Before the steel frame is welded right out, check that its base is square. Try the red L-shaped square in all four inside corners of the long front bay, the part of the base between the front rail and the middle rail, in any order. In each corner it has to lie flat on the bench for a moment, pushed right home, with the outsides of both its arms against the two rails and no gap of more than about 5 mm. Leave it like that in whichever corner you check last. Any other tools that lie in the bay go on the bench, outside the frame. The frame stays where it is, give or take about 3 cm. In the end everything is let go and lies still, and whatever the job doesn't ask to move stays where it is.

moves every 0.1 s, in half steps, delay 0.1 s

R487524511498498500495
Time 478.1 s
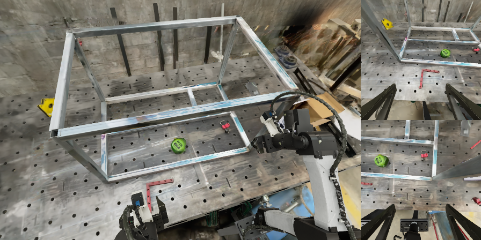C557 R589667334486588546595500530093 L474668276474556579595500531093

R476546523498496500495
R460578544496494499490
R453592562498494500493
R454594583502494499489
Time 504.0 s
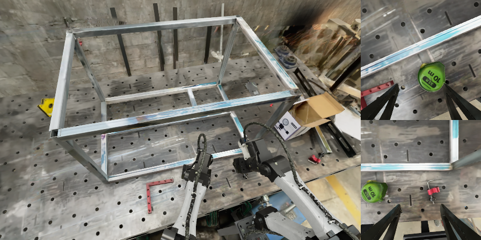C557 R578706325491591540598500522073 L523718317507592538598501480081

L412460472493606504489
L419474471495614503489
L423488470496618501489
L423514468492618500489
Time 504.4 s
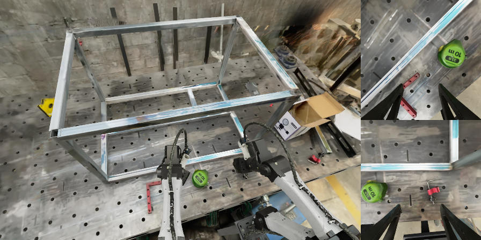C557 R578706325491591540598500522073 L502712315516594530583503445065

L424528466492618498489
L431530470495610495489
L440526475498602493489
L464516479500584492491
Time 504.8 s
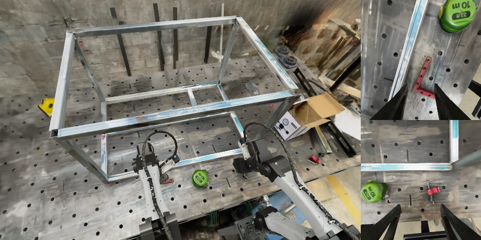C557 R578706325491591540598500522073 L484717313524596514550501413048

L482510481500568492500
L502502484500546492500
L511498488500530492500
L515496491498518491500
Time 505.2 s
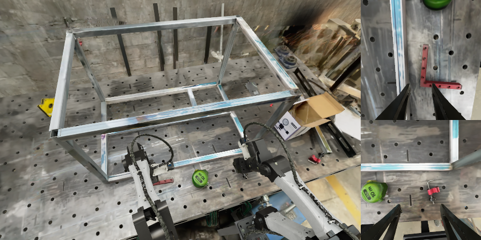C557 R578706325491591540598500522073 L478720311526596507523501403042

L514498493498510491500
L514498493498508491500
L514498493498506491500
L514498495498504491500
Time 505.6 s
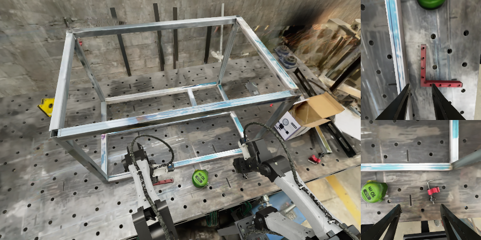C557 R578706325491591540598500522073 L479719311527596506518501402042

L511498497498502493500
L508498500
L504498501
hold
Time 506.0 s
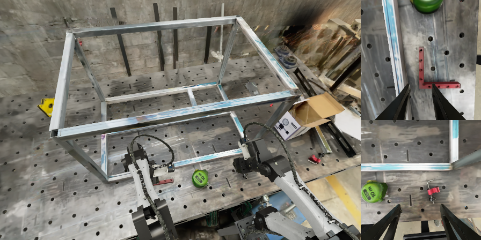C557 R578706325491591540598500522073 L480719310530595504517499401042

hold
hold
hold
L500532500
L500558498
